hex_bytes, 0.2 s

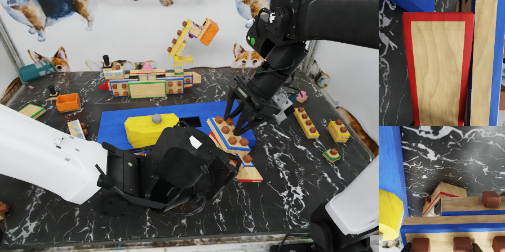R 98 348 396, -48 87 -11, 31 5 -95, 45. L 82 379 304, 68 42 60, 45 -89 11, 31. Camera 505, 0 67 74, 100 0 0

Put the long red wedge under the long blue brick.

8078057FD8067F4806FFD800800800800800800FFF
